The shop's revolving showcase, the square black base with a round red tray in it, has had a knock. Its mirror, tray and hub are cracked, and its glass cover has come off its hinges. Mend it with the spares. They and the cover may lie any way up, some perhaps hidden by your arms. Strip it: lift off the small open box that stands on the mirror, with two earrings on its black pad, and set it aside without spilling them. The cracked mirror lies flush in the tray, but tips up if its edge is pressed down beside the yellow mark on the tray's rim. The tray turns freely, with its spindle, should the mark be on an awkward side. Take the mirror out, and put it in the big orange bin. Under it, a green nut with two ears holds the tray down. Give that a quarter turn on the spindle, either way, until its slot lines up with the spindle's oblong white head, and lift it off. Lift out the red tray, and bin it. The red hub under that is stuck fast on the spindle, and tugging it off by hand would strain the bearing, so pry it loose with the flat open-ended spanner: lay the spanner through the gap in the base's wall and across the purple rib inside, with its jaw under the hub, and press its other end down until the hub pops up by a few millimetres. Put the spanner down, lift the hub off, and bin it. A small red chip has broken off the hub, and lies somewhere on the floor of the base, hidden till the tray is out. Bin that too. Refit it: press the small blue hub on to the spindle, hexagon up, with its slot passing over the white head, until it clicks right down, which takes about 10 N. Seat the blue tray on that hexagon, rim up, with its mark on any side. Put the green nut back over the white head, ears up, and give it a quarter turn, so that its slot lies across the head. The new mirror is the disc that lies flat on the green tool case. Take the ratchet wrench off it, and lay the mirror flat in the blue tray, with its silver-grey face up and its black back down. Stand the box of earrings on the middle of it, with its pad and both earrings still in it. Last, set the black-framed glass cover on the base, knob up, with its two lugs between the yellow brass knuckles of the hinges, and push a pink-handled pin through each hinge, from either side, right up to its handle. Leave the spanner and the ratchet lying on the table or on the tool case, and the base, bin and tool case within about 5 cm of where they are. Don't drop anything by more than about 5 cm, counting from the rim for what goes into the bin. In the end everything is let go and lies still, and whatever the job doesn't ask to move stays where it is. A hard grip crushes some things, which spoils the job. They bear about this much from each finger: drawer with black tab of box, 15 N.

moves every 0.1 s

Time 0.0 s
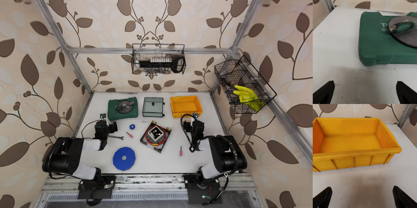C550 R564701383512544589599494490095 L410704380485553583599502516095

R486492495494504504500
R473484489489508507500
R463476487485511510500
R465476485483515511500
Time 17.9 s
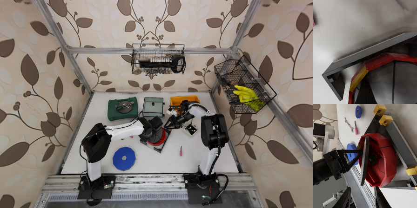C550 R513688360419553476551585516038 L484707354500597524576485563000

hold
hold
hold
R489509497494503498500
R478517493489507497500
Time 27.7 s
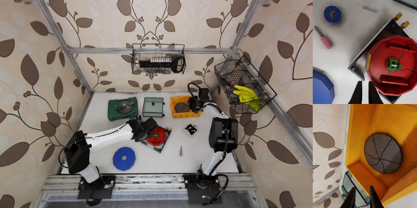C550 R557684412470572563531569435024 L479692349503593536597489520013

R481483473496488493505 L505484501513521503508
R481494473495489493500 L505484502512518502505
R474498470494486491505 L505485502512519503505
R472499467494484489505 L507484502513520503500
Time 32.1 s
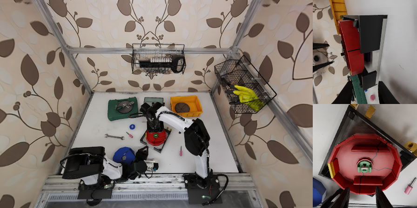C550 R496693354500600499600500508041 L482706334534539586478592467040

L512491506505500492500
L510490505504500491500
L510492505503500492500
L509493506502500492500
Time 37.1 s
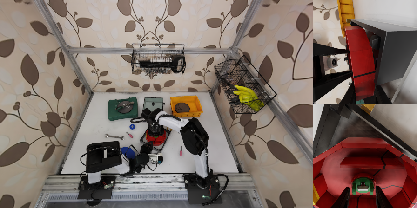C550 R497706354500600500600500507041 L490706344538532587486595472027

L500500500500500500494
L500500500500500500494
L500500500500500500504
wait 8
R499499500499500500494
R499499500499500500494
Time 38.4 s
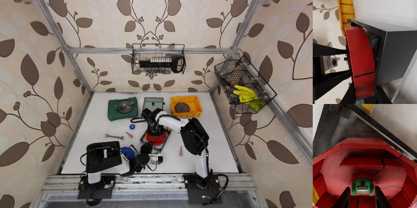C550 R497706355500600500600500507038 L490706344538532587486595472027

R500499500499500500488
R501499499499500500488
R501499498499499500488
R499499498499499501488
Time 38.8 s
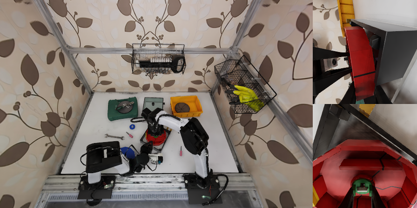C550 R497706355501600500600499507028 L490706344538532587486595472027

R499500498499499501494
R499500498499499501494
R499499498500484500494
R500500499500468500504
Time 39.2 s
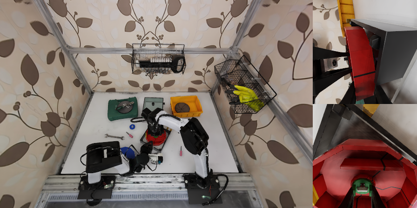C550 R497706355501600500599499513028 L490706344538532587486595472027

R500500499500455500500
R500500499500449500500
R499500499500445500500
R499500499501443500500
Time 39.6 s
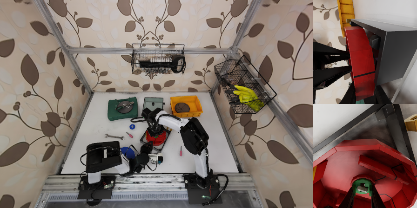C550 R498706355501600500583499556028 L490706344538532587486595472027

R500500500501442500500
R500500500501442500500
R500500500501442500500
R500500499501442500500
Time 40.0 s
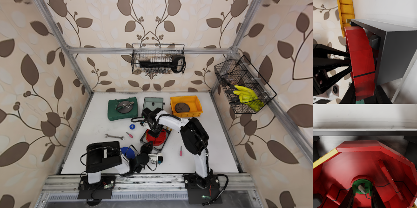C550 R498706355501600500542499591028 L490706344538532587486595472027

R500500499501441500500
R500500499500441500500
R500500499500457500500
R500500499500473500500
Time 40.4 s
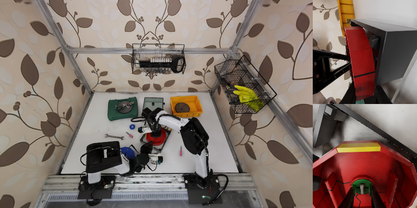C550 R499706355501600501495499600028 L490706344538532587486595472027

R500500498500486500500
R500500498500493500500
R500500499500496500500
hold
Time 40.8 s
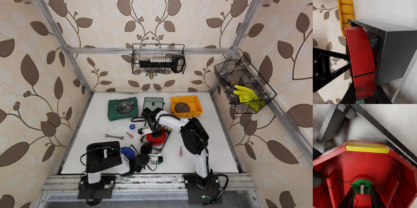C550 R499706355501600501486499599028 L490706344538532587486595472027

hold
hold
hold
R500499500500506500500
R500499501500511500500
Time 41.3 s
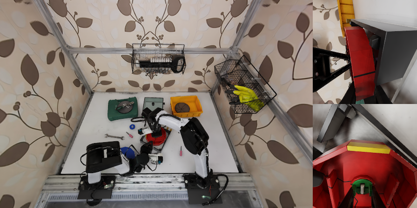C550 R499706355501600501487499599028 L490706344538532587486595472027

R500497501500511500500
R500496501500508500500
R499493501500505500500
R499490501500504500500
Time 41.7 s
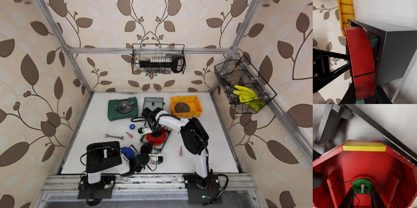C550 R499705355501600501492499600028 L490706344538532587486595472027

R499487501500503500500
R500486501
R500473500 L500500500500500500517
R500461500 L500500500500500500517
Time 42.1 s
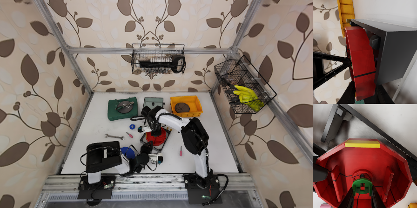C550 R498701356501600500493500600028 L490706344538532587486595472037

R500464500 L500500500500500500512
R515474505
R531484509499503499500
R535486512
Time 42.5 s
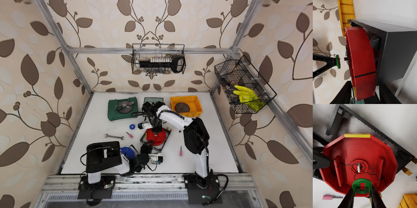C550 R501695359501600500495500600028 L490706344538532587486595472043

R539487517 L497501495
R539490516501500501500 L494501489
R535494513 L492501487
R534499514 L488498481
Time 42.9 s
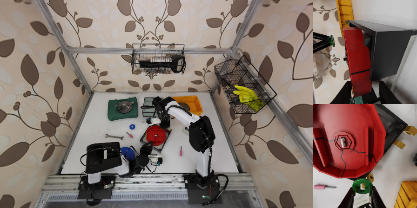C550 R514694365502600499498501600028 L490707342538532587484595472043

R534502516501499501500 L486493479
R531503516 L486490480
R530506518503499502500 L478482492495497500500
R529509519503498502500 L469477503491496502500
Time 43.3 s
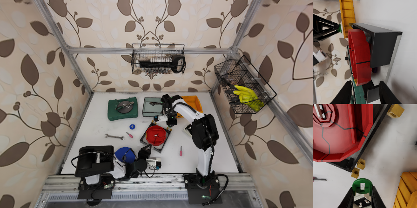C550 R525697370502600498499502600028 L487702336540532586487595471043

R527511518503498502500 L465475507488496504500
R527515519503498502500 L462484508485497507495
R527520519502498501500 L459498505481500513495
R524522517 L462503504480501514500
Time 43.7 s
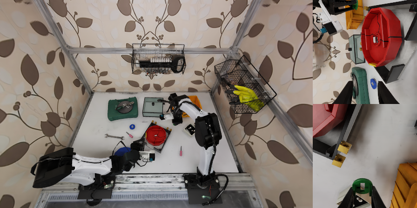C550 R534700375501600500500500600028 L478691341537538585492592462039

R514531512 L463500504479502512500
R505540506 L462500502477503512500
R500539502 L465503499478503511500
R497532503 L464502498477504511494
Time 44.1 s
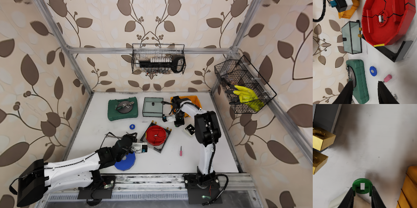C550 R539710377502600499499501600028 L465685346532555577490583445037

R497524505 L463504497476505511494
R497517504 L468504496479505509500
R497512502 L468503496479505508500
R498509500 L467504495477506507500
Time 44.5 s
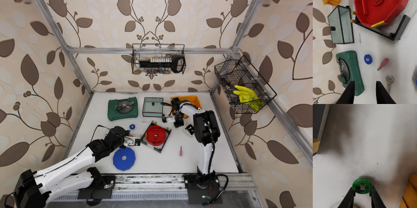C550 R538714379501600501498499600028 L454684350526570566487571430033

R498508499 L473503494480506506500
R499507498 L472506495479506505500
R499507497 L471510493477508505500
R499506497 L475510493480507504500
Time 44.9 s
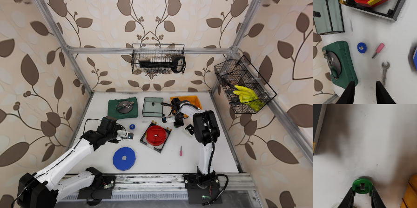C550 R538715379501600501498499600028 L442684354521582553487556418033

R499504498 L474510495480506504500
R499502499 L475512493478508503500
L478510494480507502500
L474513495480506502500
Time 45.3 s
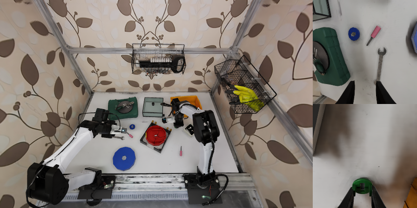C550 R538716379501600501498499600028 L432687357518591538487541410033

L474515493480506502500
L478514494481506501500
L475517495480504501500
L477518494481505501500
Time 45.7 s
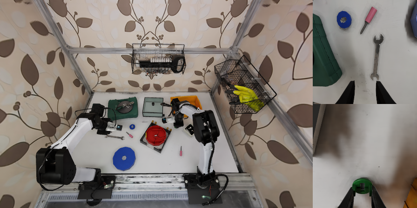C550 R538716379501600501498499600028 L422692360515596523486526404033

L477518494481504500500
L486513490485504500500
L491510489487504499500
L493509488488504499500
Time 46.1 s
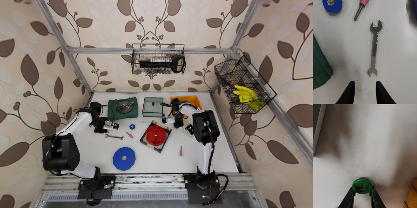C550 R538716379501600501498499600028 L416697362514598513485515402033

L492510490488503499500
L492511489488503499500
L494508488489503499500
L496506488490503499500
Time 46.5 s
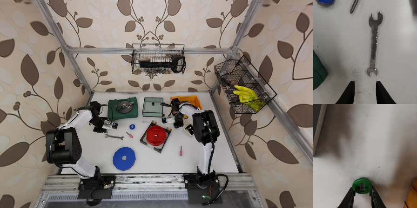C550 R538716379501600501498499600028 L413701363514599507485509402033

L496505487491502500500
L496505487491502500500
L495505487490502500500
L496504487491502500500
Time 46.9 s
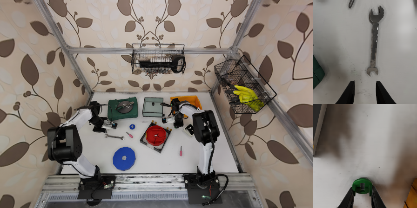C550 R538716379501600501498499600028 L411703364513599504485506401033

L498502486491502500500
L500501484492502499500
L501500485493502499500
L501500485493502499500
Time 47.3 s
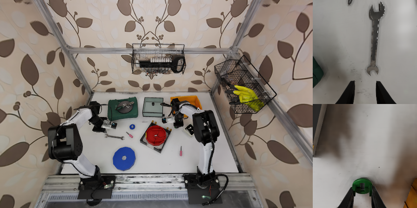C550 R538716379501600501498499600028 L410703364513599503485506401033

L502500485493502499500
L502500485493502499500
L502500486493501499500
L501500489494501499500
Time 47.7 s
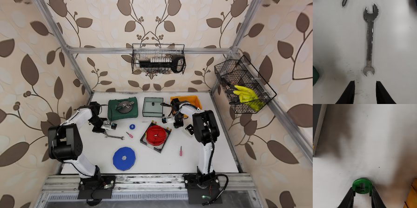C550 R538716379501600501498499600028 L411703362514599499483502401033

L501500492496500499500
L501499496
L501499498
hold
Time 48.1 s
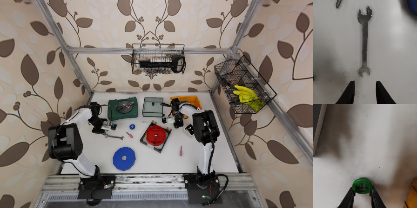C550 R538716379501600501498499600028 L411703360514599496483499401033

hold
hold
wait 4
R500500500500501500519
R500500500500501500519
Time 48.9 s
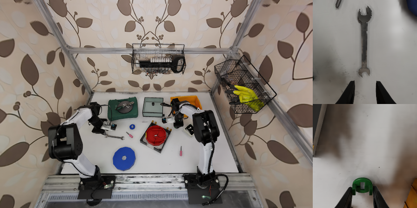C550 R538716379501600501498499600039 L411703360514599496483498401033

R500500500500500500512
hold
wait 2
R500480500
R500460500
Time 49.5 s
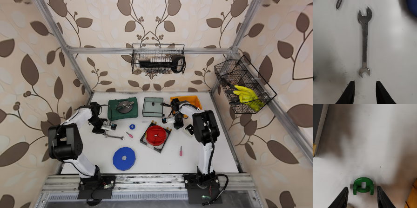C550 R538715378501600499498501600046 L411703360514599496483499401033

R485447496501500506494
R470440493503499511494
R461446485502499515488
R457453483501499516488
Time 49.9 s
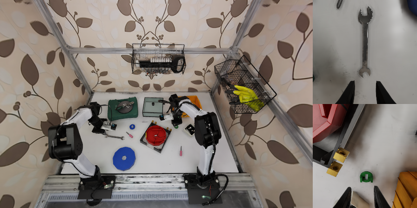C550 R530702376493600499496500600034 L411703360514599496483499401033

R462462486501500515488
R461469488501501516489
R460472489502501517493
R460473490503501517500
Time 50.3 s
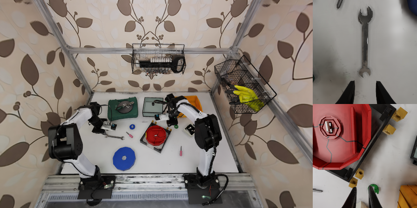C550 R519697370480598497495502600020 L411703360514599497483499401033

R470477495504501514500
R474483496504501512500
R478488498504501511500
R478490498504501510500
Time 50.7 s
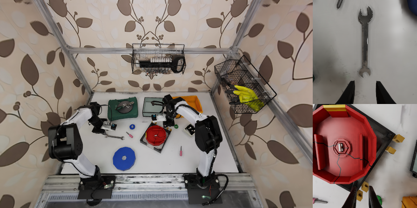C550 R512696367472596496495503600020 L411703360514599497483499401033

R479488499504500510500
R481486501505500510500
R483485502505501509500
R485486502505501508500
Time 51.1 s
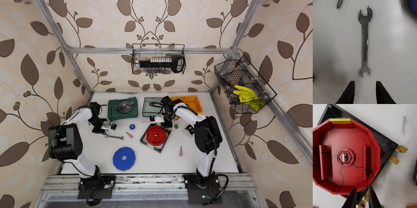C550 R508696366467594495495503600020 L411703360514599497483499401033

R485486502505500508500
R486486502505500508500
R488486503505500507500
R490485504505500506500
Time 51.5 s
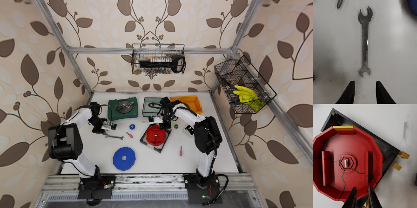C550 R505697365464593495494503600020 L411703360514599497483499401033

R492485504505501506500
R494485504505501505500
R495485504505500505500
R495485504505500504500
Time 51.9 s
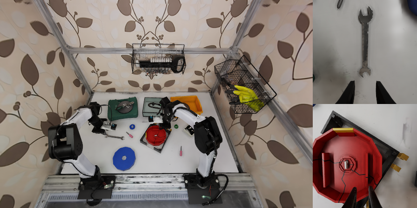C550 R505697365463593496495503600020 L411703360514599497483499401033

R495485504505500504500
R496487504504500504500
R497492503503500503500
R498497501
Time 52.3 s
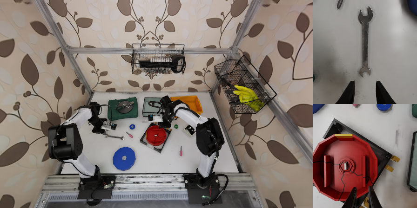C550 R504693366460592499495498600020 L411703360514599497483499401033

hold
hold
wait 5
R493512505501500500500 L502514505503500500500
R485524510503500501500 L504528511505500500500
